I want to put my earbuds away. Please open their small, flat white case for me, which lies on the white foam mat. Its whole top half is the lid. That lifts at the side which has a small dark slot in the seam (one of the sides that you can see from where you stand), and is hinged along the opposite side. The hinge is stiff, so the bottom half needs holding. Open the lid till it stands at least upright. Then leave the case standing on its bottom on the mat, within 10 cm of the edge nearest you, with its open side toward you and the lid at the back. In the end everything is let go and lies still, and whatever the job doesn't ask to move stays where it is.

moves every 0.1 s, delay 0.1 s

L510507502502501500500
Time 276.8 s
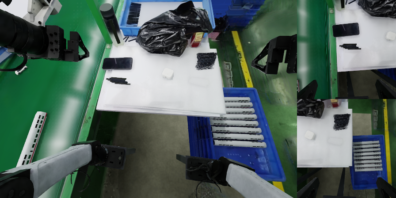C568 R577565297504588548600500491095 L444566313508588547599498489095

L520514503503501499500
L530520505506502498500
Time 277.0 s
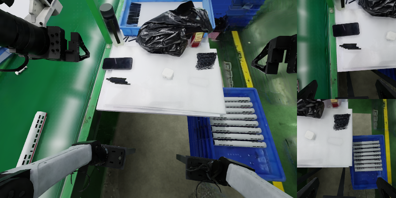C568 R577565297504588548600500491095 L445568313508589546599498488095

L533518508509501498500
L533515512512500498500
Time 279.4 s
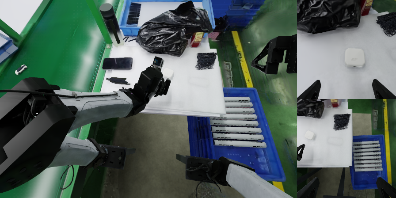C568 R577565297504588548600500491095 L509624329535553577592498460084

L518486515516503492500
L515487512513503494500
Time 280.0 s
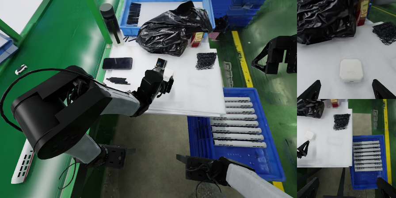C568 R577565297504588548600500491095 L514626334539541582590499457084

L512493510506501497500
L512492510506501497500
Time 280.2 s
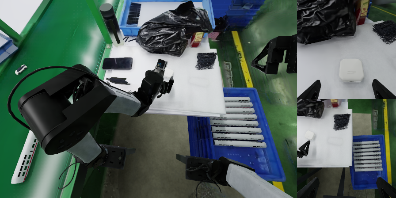C568 R577565297504588548600500491095 L514627334539541582590499457084

L510490508505501497500
L508489506505501497500
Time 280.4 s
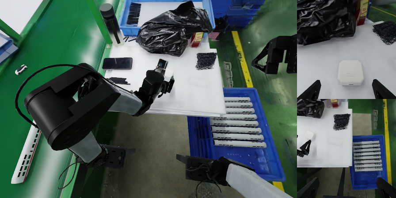C568 R577565297504588548600500491095 L515627335540540582590499457084

L507489505504501497500
L507490505504501497500
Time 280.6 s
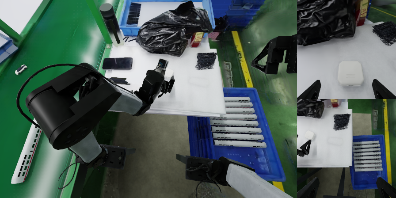C568 R577565297504588548600500491095 L516627335540540583590499457084

L506490505504501497500
L506492504503501498500
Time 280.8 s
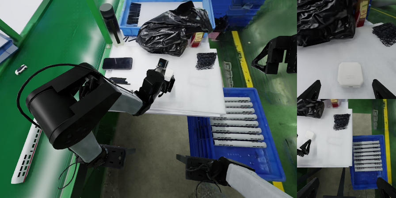C568 R577565297504588548600500491095 L516626336540539583590499457084

L504495502
L502498501
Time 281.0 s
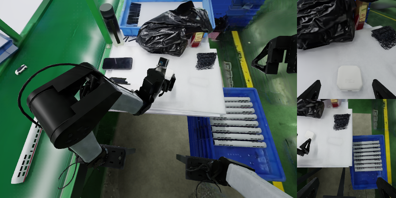C568 R577565297504588548600500491095 L517625337541537584590499457084

hold
hold
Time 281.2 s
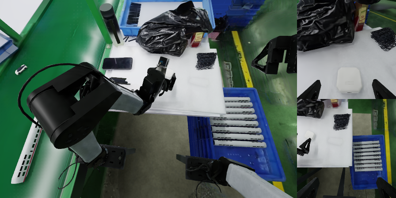C568 R577565297504588548600500491095 L517624337541536584590499457084

hold
L504507504500501500491
L507512507500501500491
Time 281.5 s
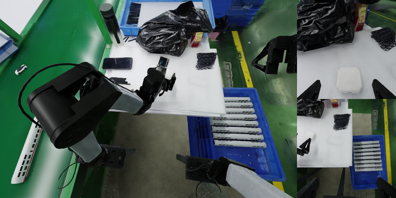C568 R577565297504588548600500491095 L517625337541536584590499456082

L508514509
L505508506
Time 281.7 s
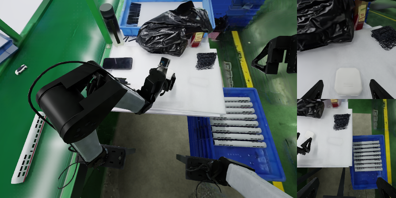C568 R577565297504588548600500491095 L519629338541537583590499456076

L504503506501501499494
L504501506501501499494
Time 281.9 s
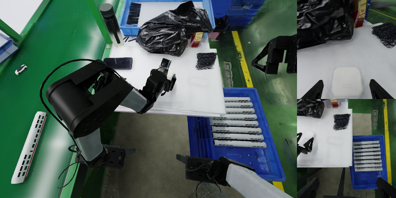C568 R577565297504588548600500491095 L519630339541537583590499456074

L504504506
L504506505
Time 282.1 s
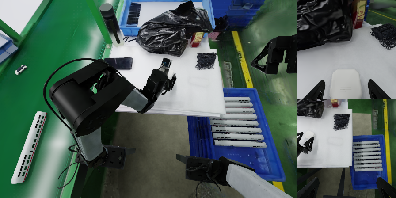C568 R577565297504588548600500491095 L521630340542536583589499455070

L503506504
L503506505
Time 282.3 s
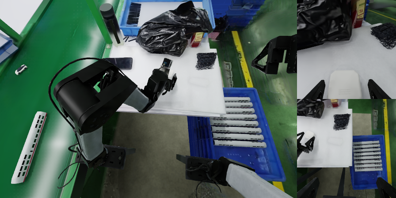C568 R577565297504588548600500491095 L521631340542537583589499455070

L502504504
L500502503
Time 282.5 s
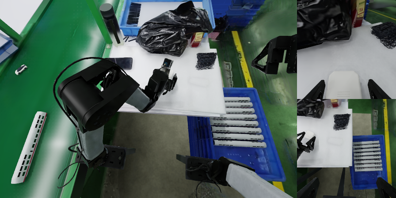C568 R577565297504588548600500491095 L522632341543537583589499454070

hold
hold
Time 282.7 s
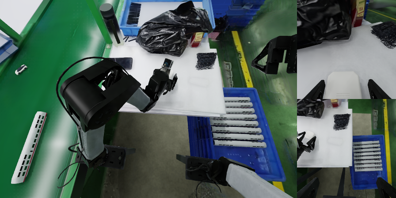C568 R577565297504588548600500491095 L522632341543537583589499454070

hold
L498500501
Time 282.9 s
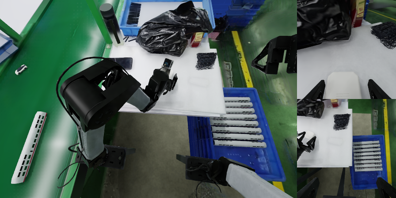C568 R577565297504588548600500491095 L522632341543536583589499454070

L498500501
L498501501
L498501501
L498501501
L498501501
hold
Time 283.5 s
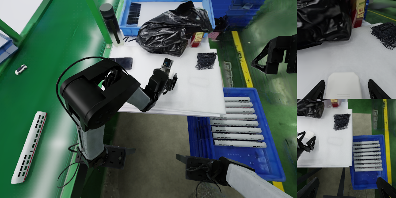C568 R577565297504588548600500491095 L522632341543536583589499454070

hold
hold
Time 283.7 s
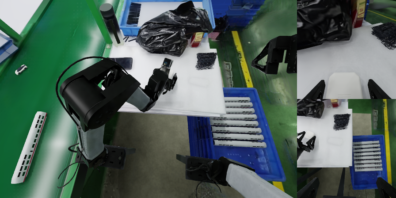C568 R577565297504588548600500491095 L522632342543536583589499454070

hold
L498501500500500500494
L496502501500500500494
L497502501500500500478
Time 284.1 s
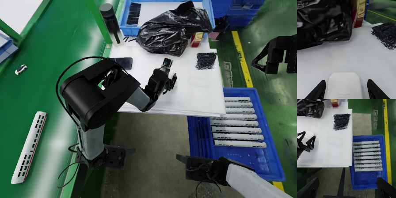C568 R577565297504588548600500491095 L522632342543536583589499454066

L497502500500500500481
L499502498500501500490
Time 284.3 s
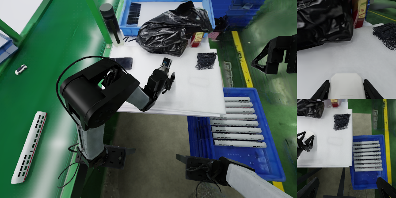C568 R577565297504588548600500491095 L521632342543536583589499455054

L499502498500501500494
L499501498500501500494
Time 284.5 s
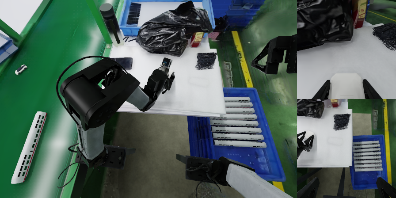C568 R577565297504588548600500491095 L521632342543535583589499454053

L499502498499500500494
R491505499501502504500 L498495498498499498504
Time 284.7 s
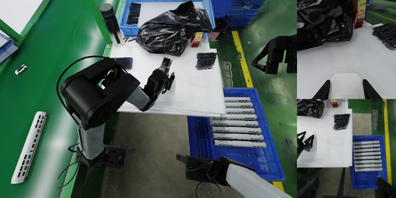C568 R577565297504588548600500491095 L521632342543535583589499454053

R483509498501504508500 L498488498496498496500
R471515497503506513500 L498483497493497490500
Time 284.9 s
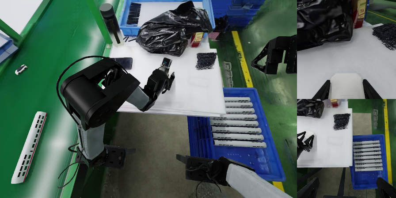C568 R576567296503588547599502489095 L521632342543535583589498454053

R462516499505508517500 L497478496490495485500
R467511500506508515500 L498477497491495485500
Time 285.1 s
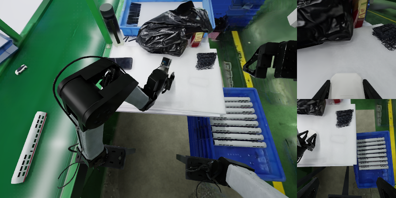C568 R572570295500589546599507488095 L521631342544537582589494455053

R467510504507510517494 L498476498490494482500
R466511506507512519494 L498476497488494480500
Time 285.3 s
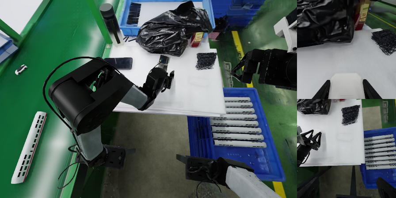C568 R566573294495588548598514485094 L521629341544537582590486458053

R471509506506510517500 L498480497490495483500
R469509507506510518500 L497478496489494481500
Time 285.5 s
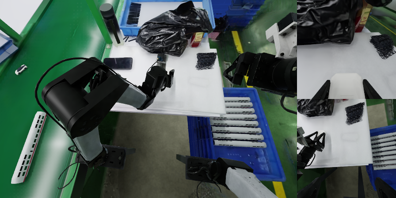C568 R561576294490587549596522481090 L521627341545538581589476461053

R467510509508512520500 L497478494488494480500
R473507507506509516500 L497482495490495484500
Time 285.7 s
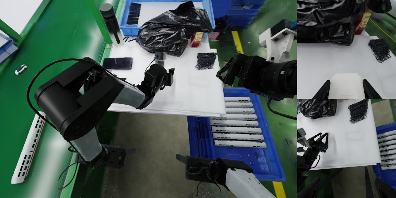C568 R557578294486585551593529477090 L520625341546538580588468465053

R472506508507510518494 L497479495490494482500
R470505512508512520494 L496479494488493480500
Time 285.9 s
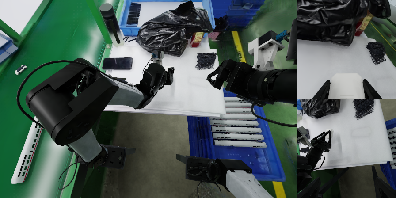C568 R552581294482583552589537473088 L520623340547538579586459469053

R463513511508512523494 L494477492486493477500
R463512513508513525500 L493475492486492475500
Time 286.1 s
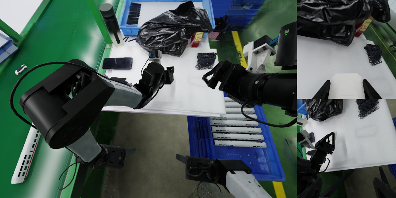C568 R547585294477581555585544470084 L520621339548539578583450474053

R466508518509514526500 L493476491485492474500
R466505520509515527500 L493478489485492474500
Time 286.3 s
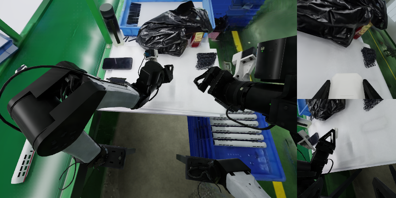C568 R540590295470576557575556465082 L518618338550538578576437482053

R467504522510515527500 L493480488484492474500
R468502522510515527500 L492480488484492474500
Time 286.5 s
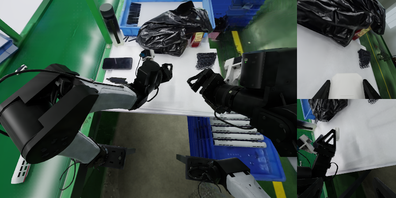C568 R536593296467573560569562462082 L517616337551538577570430488053

R471500524511516527500 L492481488484492474500
R474498526511516527500 L491481487485492474500
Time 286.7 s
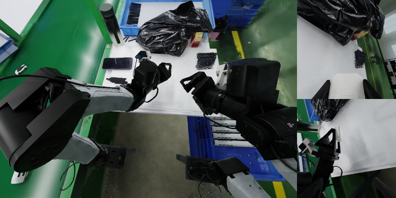C568 R530597297461568562558570459082 L516614335553538576562421496053

R476496528512516526500 L491483486485492474500
R478495529512516526500 L490483485485492474500
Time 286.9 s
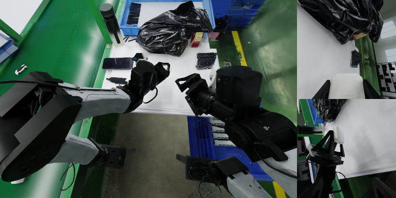C568 R526600299458562566547577457082 L515613333554537575552415504053

R478495531512516527500 L489483485485492474500
R481494531512516527500 L489482485485492474500
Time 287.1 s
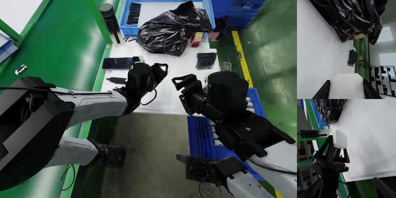C568 R522603302456557570536582456082 L513612331555537575542410513053

R487487525511513521500 L493484489489494480500
R490482524511512520500 L494486490490495482500
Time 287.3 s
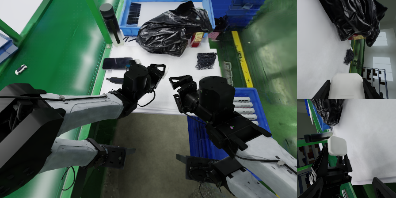C568 R519607305455552573525586455082 L511610329557535574531407520053

R491481523512511519500 L493489490491495483500
R491489521510510517500 L492490489491495484500
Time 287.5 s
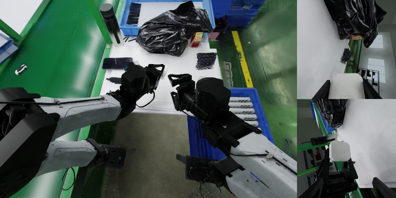C568 R517605309455543578513590458082 L510610327558535574522406527053

R494492515508508513500 L494489492494496487500
R495487514508507511500 L497486495496497489500
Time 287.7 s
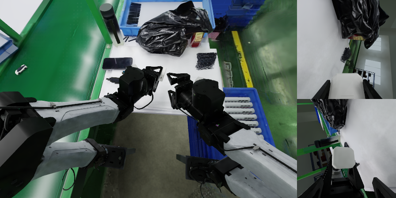C568 R516607310455542579508590457082 L509610326558535574518407531053

R496485513508505508500 L497487496498498490500
R496490512506504506500 L497487496498498491500
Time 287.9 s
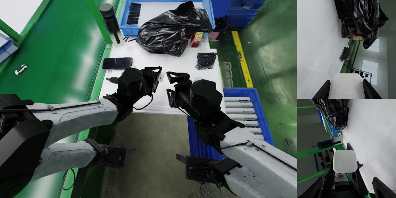C568 R515606312456538581503591459082 L509610325558535573514407533053

R496494511505503505500 L497488496498498492500
R496494511505503505500 L498485497499498492500
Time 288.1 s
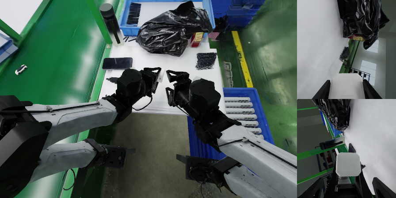C568 R514607313456536582500591460082 L508610324558535573511407536053

R496493510505503504500 L497486497500498492500
R497491507505502503500 L498488498500498494500
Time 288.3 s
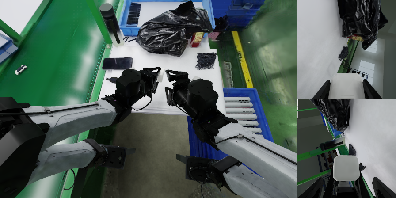C568 R514608314456536582499591460082 L508609324559534573509407537053

R498489506505502503500 L498488499501499495500
R499489505505502502500 L500486500502499495500
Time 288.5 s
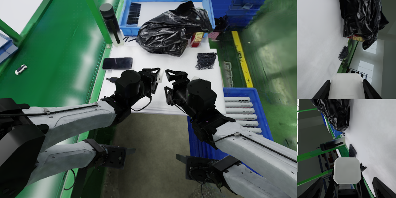C568 R514607315456535583498592460082 L507610324559535573507408538053

R499491504504502502500 L500486500502499496500
R499492504504502501500 L500486500502499496500
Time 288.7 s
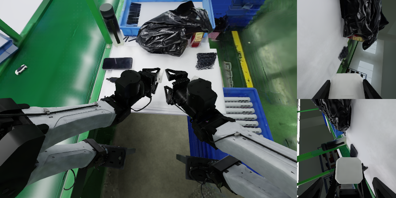C568 R514607315456534583497592461082 L507610324559534573507408538053

R499493503503501501500 L500488500502499497500
R500494503503501501500 L500494500
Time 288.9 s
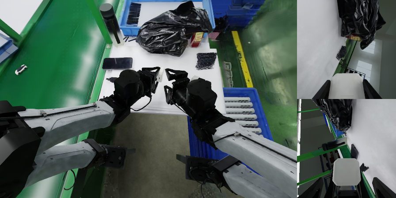C568 R513606315456533584497592462082 L507607324559532574505407537053

R500495502
R500496502
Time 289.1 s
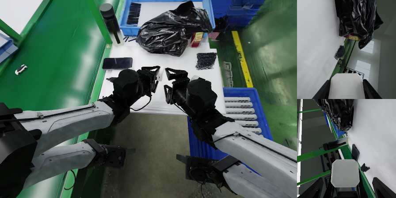C568 R513606316457532584496593463082 L507606324560531574504407537053

hold
hold
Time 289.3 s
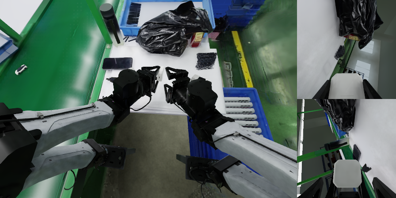C568 R513605316457531585496593464082 L507606324560531574503407537052

hold
R496502504500500500492
R493503509500500500492
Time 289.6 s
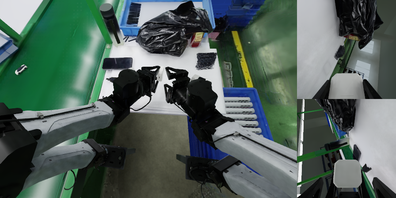C568 R513605316457531585496593464080 L507606324560531574503407537053

R491503513500499500489
R490498516501500501492
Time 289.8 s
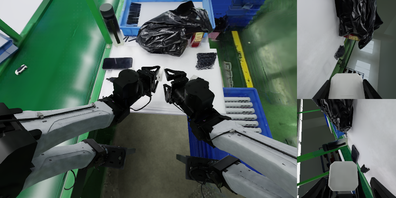C568 R512608317457533584497593462073 L507606324560531574503407537053

R493493512502500502492
R495494507502500501495
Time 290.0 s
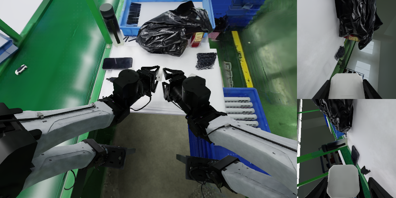C568 R511608319457533584497593462066 L507606324559531575503407537053

R498494503
R498495502
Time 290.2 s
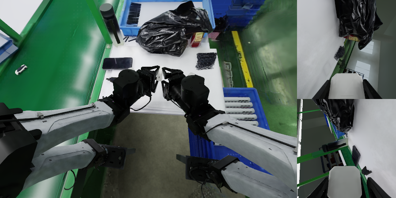C568 R511608320457532584496593463063 L507606324559531575503407536053

R499496502
R499496502
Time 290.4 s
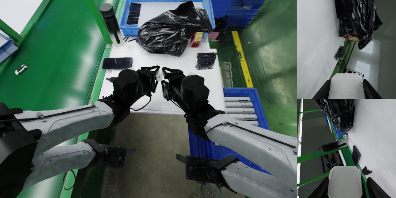C568 R511607320457532585496593463063 L507606324559531575503407536053

R499497502
R499497501
